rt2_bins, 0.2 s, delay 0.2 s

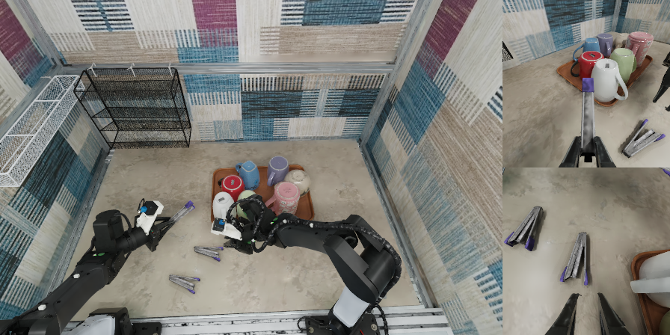R 245 17 70, 10 71 -69, 99 -11 4, 22. L 290 196 129, 64 -65 -41, -71 -70 0, 16. Camera -123 -58 883, 64 -1 -77, -3 -100 -2

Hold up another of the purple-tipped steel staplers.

0 128 128 129 128 128 127 197 139 146 121 127 126 157 255
